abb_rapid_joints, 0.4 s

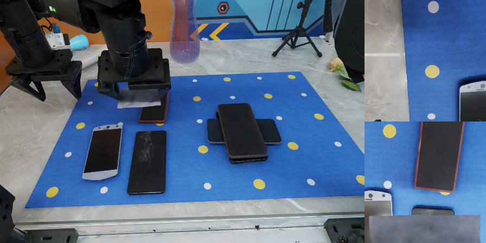R joints 64 129 122 -72 16 59, 251 110 125, 33 6 -94, 8 -100 -3, 78. L joints -3 89 68 -65 0 -3, 285 289 106, 7 0 -100, 0 -100 0, 76. Camera -108 26 392, 72 0 -70, -3 -100 -3
T_ROB_R: MoveAbsJ [64.4,128.7,122.2,-71.6,16.1,58.9], vmax, fine, tool0;
T_ROB_R: g_MoveTo 78.1;
T_ROB_L: MoveAbsJ [-3.2,89.3,67.6,-64.6,0.0,-3.0], vmax, fine, tool0;
T_ROB_L: g_MoveTo 75.9;

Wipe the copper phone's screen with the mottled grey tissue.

T_ROB_R: MoveAbsJ [64.4,128.5,120.8,-70.7,16.4,59.0], vmax, fine, tool0;
T_ROB_R: g_MoveTo 66.8;
T_ROB_L: g_MoveTo 74.8;
